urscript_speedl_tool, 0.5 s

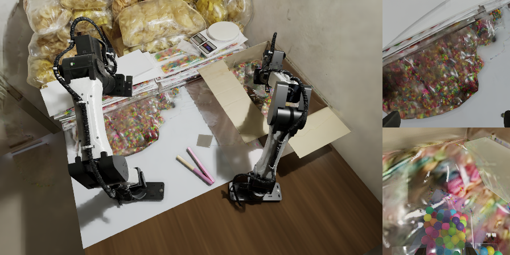R 323 808 722, 4 74 67, 100 0 -5, 33. L -264 590 474, 0 89 46, 100 1 -1, 94. Camera 896, -1 88 48, 100 1 0

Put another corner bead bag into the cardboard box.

speedl(in_tool([0.002, 0.000, -0.001, -0.01, 0.01, 0.01]), a=5) # right
rq_move(180) # right
speedl(in_tool([0.000, 0.000, 0.000, 0.00, 0.00, 0.00]), a=5) # left
rq_move(0) # left
